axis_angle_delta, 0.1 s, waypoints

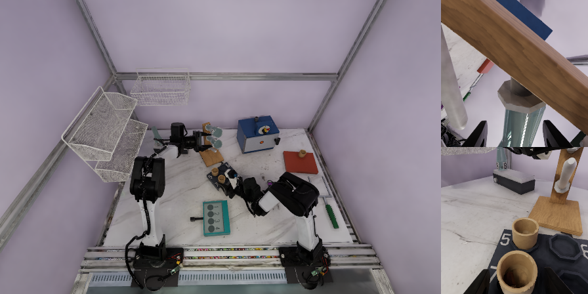R 333 30 51, 62 74 -24, 77 -64 -2, 54. L 502 93 172, 28 -94 -21, 61 0 79, 52. Camera -120 54 882, 63 -1 -78, -1 -100 1

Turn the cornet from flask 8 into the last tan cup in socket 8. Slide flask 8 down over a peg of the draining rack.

right position: 0.2 -1.8 4.1; rotation: 0.86 -0.46 0.24 1.2; gripper: 5.4
left position: -1.1 3.4 1.3; rotation: -0.59 -0.51 -0.63 0.8
